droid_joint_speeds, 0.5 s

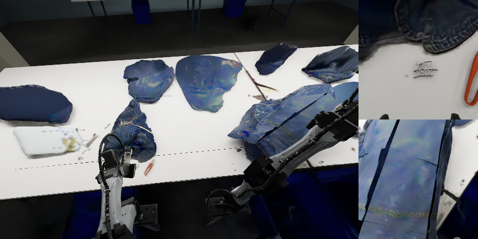R joints -67 91 112 -64 -12 -11, 189 -591 358, 46 -58 -67, -78 -62 0, 46. L joints 17 51 32 -45 12 25, 210 258 82, 47 -7 -88, -18 -98 -1, 51. Camera -123 9 882, 62 -4 -78, -9 -100 -2

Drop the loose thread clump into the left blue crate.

[0.00, 0.00, 0.01, -0.01, 0.00, -0.01, 0.50, -0.01, 0.01, 0.01, -0.01, 0.00, -0.01, 0.45]
